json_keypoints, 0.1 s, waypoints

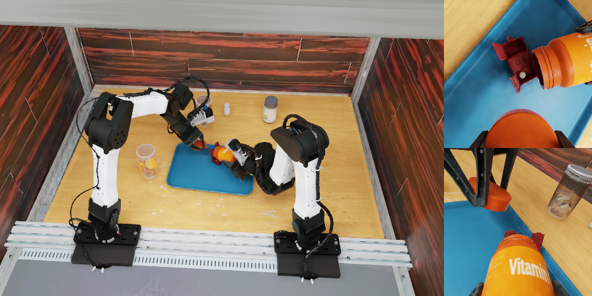R 299 -59 76, 62 73 -29, 78 -57 26, 54. L 331 52 98, 3 -51 -86, -80 -52 29, 53. Camera -606 -72 1093, 68 3 -73, 5 -100 1
{"right": {"points": [224.5, -146.1, 111.3, 270.4, -38.1, 66.7, 328.2, -80.1, 85.8]}, "left": {"points": [328.0, 113.2, 200.5, 302.2, 32.6, 108.0, 360.4, 70.4, 87.2]}}

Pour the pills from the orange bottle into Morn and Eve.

{"right": {"points": [223.4, -145.8, 109.8, 274.2, -38.7, 73.5, 322.3, -79.4, 75.0]}, "left": {"points": [327.8, 113.3, 200.4, 306.3, 35.3, 106.5, 356.4, 67.9, 88.6]}}
